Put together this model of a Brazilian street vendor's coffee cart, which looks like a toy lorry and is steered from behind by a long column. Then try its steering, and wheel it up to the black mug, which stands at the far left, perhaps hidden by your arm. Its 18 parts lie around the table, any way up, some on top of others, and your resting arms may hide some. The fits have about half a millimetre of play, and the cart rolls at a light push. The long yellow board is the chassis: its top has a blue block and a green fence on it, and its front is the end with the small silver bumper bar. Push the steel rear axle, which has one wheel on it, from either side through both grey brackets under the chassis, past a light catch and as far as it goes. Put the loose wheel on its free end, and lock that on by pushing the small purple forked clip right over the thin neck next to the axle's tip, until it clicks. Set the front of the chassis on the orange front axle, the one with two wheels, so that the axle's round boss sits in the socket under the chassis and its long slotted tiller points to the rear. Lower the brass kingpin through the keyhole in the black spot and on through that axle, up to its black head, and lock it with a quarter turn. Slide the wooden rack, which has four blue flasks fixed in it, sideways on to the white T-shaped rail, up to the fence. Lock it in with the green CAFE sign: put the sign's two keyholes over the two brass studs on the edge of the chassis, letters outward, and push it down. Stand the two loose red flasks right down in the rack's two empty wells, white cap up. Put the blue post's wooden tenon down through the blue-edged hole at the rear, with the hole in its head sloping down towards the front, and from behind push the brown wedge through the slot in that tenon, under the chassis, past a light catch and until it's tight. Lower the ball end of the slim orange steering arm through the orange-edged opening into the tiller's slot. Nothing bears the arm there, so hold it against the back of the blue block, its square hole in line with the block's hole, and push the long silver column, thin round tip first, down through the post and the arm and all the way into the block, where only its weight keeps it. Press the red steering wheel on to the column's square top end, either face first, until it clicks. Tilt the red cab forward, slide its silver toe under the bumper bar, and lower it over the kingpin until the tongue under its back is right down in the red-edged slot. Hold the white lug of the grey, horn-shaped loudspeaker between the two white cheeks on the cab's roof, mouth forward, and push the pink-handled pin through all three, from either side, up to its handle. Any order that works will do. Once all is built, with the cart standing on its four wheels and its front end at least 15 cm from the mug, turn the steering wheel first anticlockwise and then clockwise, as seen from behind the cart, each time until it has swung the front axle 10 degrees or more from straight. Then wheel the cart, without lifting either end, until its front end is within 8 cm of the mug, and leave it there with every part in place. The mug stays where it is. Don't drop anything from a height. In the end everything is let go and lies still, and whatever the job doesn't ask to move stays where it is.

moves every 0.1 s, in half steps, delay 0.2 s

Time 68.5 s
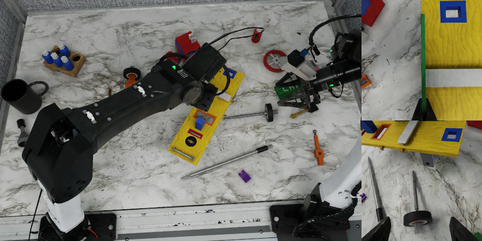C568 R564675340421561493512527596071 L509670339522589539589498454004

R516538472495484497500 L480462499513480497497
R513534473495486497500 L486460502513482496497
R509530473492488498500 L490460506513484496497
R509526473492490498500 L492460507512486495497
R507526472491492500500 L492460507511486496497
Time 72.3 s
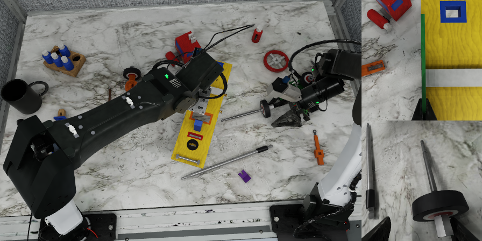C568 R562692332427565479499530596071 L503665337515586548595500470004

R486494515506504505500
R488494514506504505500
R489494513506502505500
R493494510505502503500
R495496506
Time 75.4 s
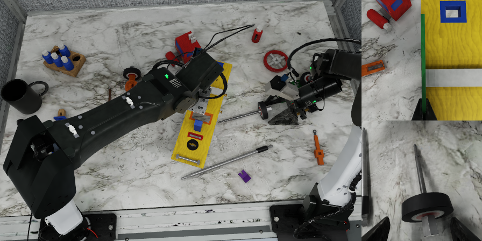C568 R560692334425564483500527596073 L503666337515586548595500470004

R513490502
R524480505
R535470506
R543464512
R546464507
R544466502496494498500
R531478495495494497500
R518492491494494499500
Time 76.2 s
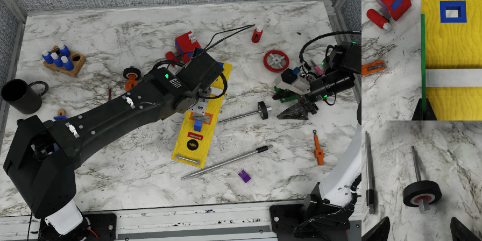C568 R567685337424563486502525597073 L503666337515586548595500470004

R506504487492494498500
R504506491494494499500
R505508494495496497500
R507508495495496497500
R506508496
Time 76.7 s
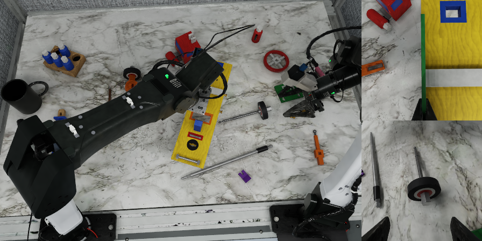C568 R569683336424563484501525597073 L503666337515586548595500470004

R505508498
R503508499
R501504498
hold
hold
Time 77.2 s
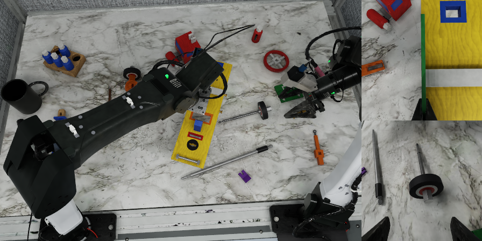C568 R570684336425564482500527596073 L503666337515586548595500470004

hold
R495492506502492501460
R490484511503486499460
R486482511502482501478
R480486504500480500500
R477492497497480501500
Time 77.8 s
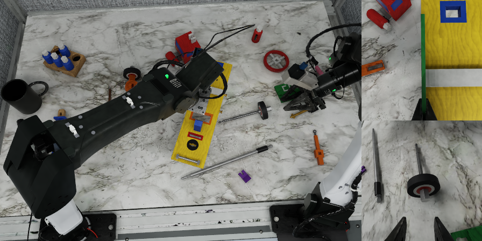C568 R570682338426565481497525597033 L503666337515586548595500470004

R478494496497482501500
R479494496497484501500
R487496496497488501500
R489498495497492501500
R494500495
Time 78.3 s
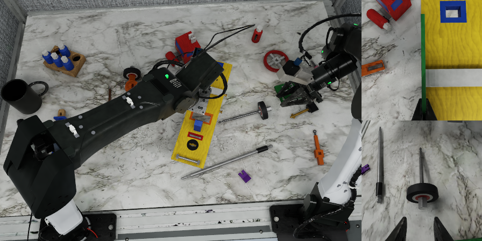C568 R567680339428564473487525596033 L503666337515586548595500470004

R494500495
R494502495
R493502496
R495502497
R496502498
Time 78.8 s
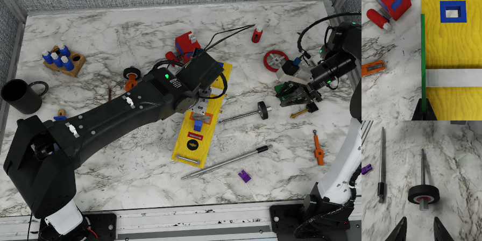C568 R566680339429564472485525596033 L503666337515586548595500470004

hold
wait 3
R492514498
R485528495502500501500
R485530495
R484534496
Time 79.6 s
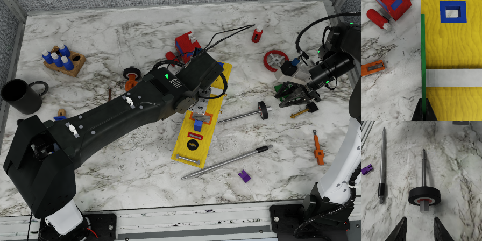C568 R566681338429564471484526595033 L503666337515586548595500470004

R487532503
R487532503
R487530503
R491524504
R491522504504504502500
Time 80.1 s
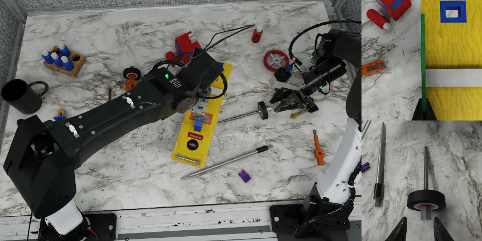C568 R563686336430564469482526595033 L503666337515586548595500470004

R489522504504504502500
R487524500
R486524502
R489518504501506503500
R493512505501506503500
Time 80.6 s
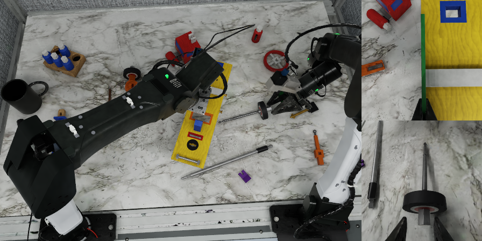C568 R562689336430565469482525595033 L503666337515586548595500470004

R496508504501506503500
R494506504501506503500
R494506504500506504500
R494506504500506504500
R494504504500506504500
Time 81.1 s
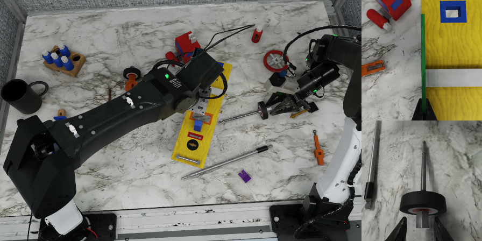C568 R562690336431565470482525595033 L503666337515586548595500470004

R496502504
hold
hold
hold
hold
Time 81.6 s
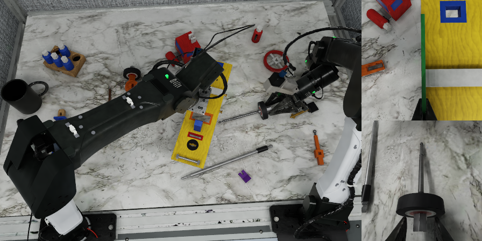C568 R561691337429564472484525596033 L503666337515586548595500470004

hold
R501500498500498500466
R501500498500498500466
R501500498501498498486
R501500498501498498486
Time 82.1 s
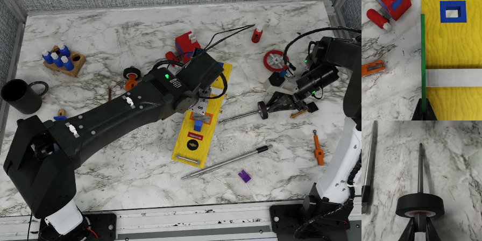C568 R561691337428564472484525596014 L503666337515586548595500470004

R501500498501500498486
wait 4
R503472499
R500444500500500500490
R504414487
R506386474501498498490
R518366455511498492490
R529360443520498487490
R538368427529502481490
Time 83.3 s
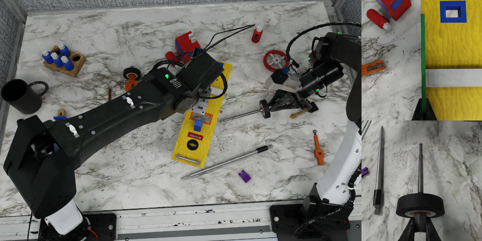C568 R561680334429565472484524596014 L503666337515586548595500470004

R541382418533504478490
R534408414530508479490
R528430416527510482490
R521448421523512485490
R508472421513518497490
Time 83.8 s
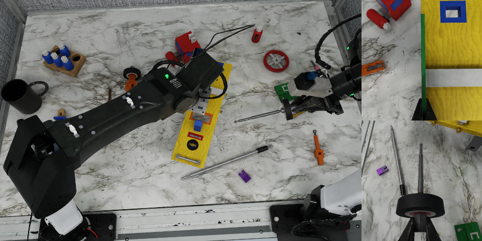C568 R568658321438578494492501600014 L503666337515586548595500470004

R495490420505524512490
R482506442489524526490
R471508472484522537490
R468504506481520542490
R470504521479524543490
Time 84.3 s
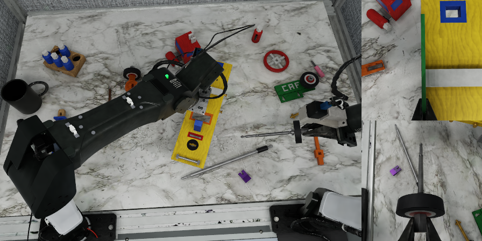C568 R569659306436577502506502600014 L503666337515586548595500470004

R483512547491526536490
R497520570504526529490
R505526585513526522490
R509532594520524519490
R510534597522524518490
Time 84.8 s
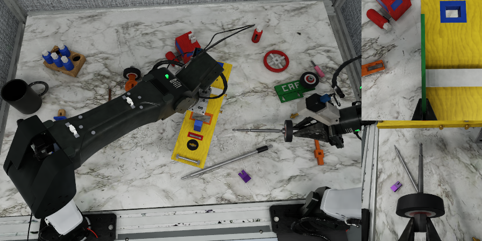C568 R567665312423564503515514598014 L503666337515586548595500470004

R509524585521520515490
R507520580521516515490
R506514572521514512490
R503514566520512514490
R502504555516510512490
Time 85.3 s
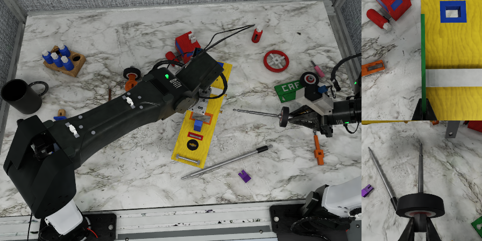C568 R569674324421559515524508597014 L503666337515586548595500470004

R499502547516508512490
R497498541514508512490
R495498538513506513490
R494496535512506513490
R492496534512504513490
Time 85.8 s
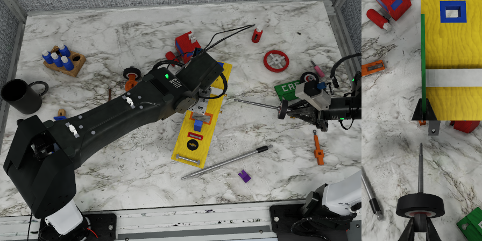C568 R570677330420556522528503596014 L503666337515586548595500470004

R493494532510504512490
R491494531510504512490
R493492528510504512490
R493488523510502512490
R493488519508502511490
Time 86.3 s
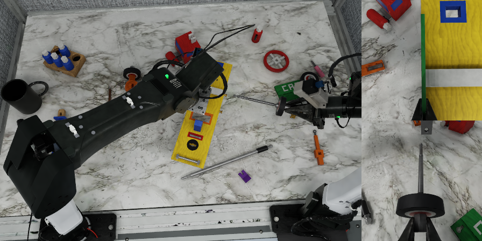C568 R570680334420555524530501596014 L503666337515586548595500470004

R492486516506502510490
R493484514506502510490
R493484514506502510490
R494484513506500510490
R494486513504500509490
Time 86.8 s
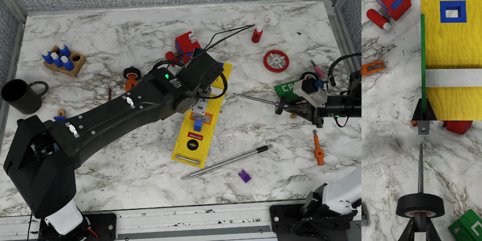C568 R570680335419554525530501595014 L503666337515586548595500470004

R496490509504500506490
R498490508
R503492508
R504494506
R503498504
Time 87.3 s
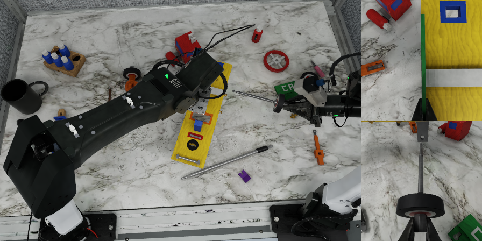C568 R569678336417550526530501595014 L503666337515586548595500470004

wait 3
R494502499
R487502503
R485502504
R482502505
R483502503
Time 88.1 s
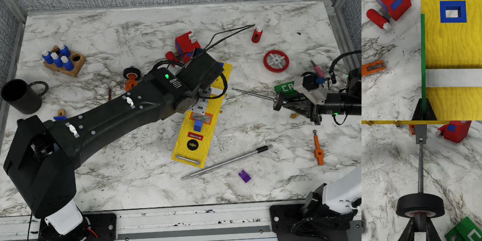C568 R568678337417550525529500596015 L503666337515586548595500470004

R483502503
R488498501
R495496502
R498494499
R497494496
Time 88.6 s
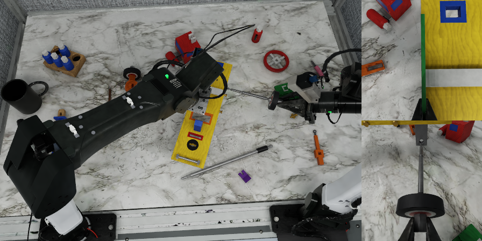C568 R565679338417550524529502596015 L503666337515586548595500470004

R497494496
R497494496
R499494497
hold
hold
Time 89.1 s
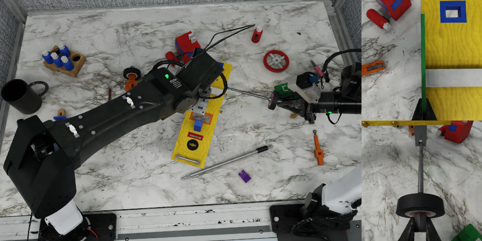C568 R565678338417550526530501595015 L503666337515586548595500470004

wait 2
R497500501
hold
R495500502
R495498502
R493498501
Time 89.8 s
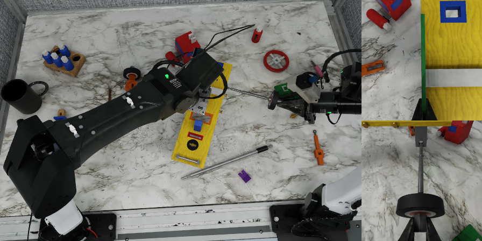C568 R565678338417550526530501595015 L503666337515586548595500470004

R495498502
R495498502
R494500504
R496500503
hold
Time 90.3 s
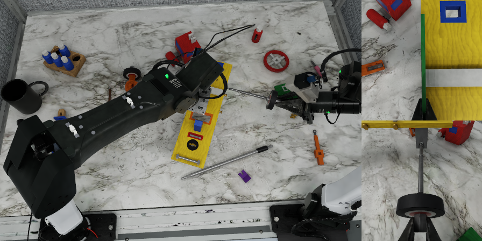C568 R564678338417550526530501595015 L503666337515586548595500470004

hold
hold
R487500504
R471500508
R460500513
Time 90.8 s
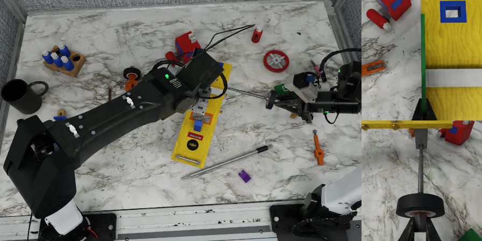C568 R563678338417550526530501595015 L503666337515586548595500470004

R458498517
R457498519 L505498503
R464496518 L507496504
R471496517 L504496504
R482496513 L504496504
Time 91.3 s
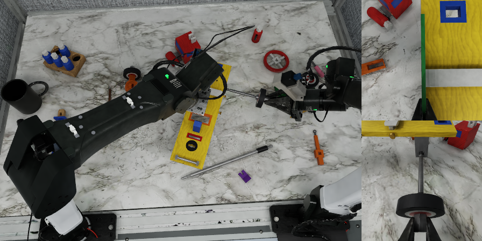C568 R555679340417550525530501596015 L503666336515587547595500470004

R483496512 L503496504
R486498511 L503498504
R484498510
R481498511504498500490
R481498511
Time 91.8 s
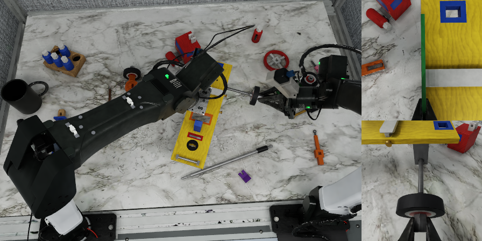C568 R551678341417550526530502595015 L503666337515587548595500470004

R487498509
R491500504
R495500502
R496500503
hold
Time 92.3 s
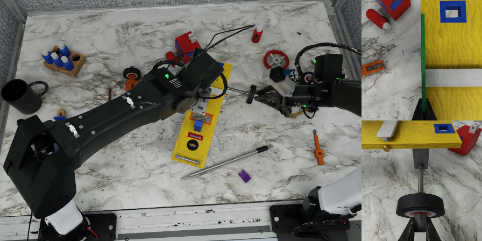C568 R549678342417550525530502595015 L504666337516587548595500470004

hold
hold
hold
R493500501
R488500501
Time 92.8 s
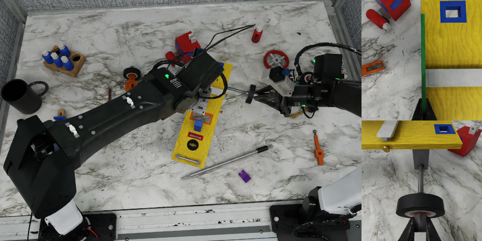C568 R549678342417550526530501595015 L504665337516586548595500470004

R483500503
R482500505
R486500502
R485500504
R485500504
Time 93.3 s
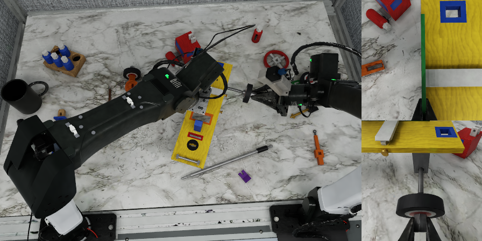C568 R547678343417550526530500596015 L504666337515587548595500470004

R487498503
R485498504
R484500505
R485500504
R485500504
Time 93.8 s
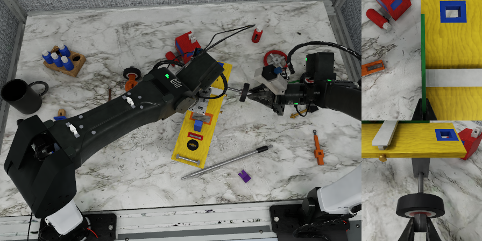C568 R544678344417550526530501595015 L504666337515587548595500470004

R482500505
R485500504
R484500505
R482500505
R485500504
